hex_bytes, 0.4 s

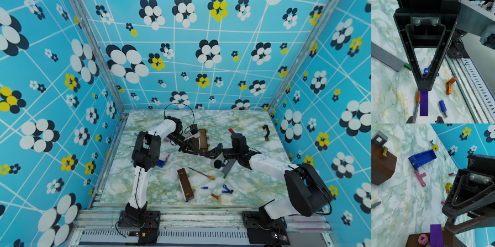R 105 733 395, -93 34 15, -21 -80 56, 10. L 54 732 413, 81 32 -49, -31 -48 -82, 19. Camera 883, -1 77 64, 100 1 0

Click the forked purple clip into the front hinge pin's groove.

7EE7F37F38007F780FFFF800800800800800800C7C
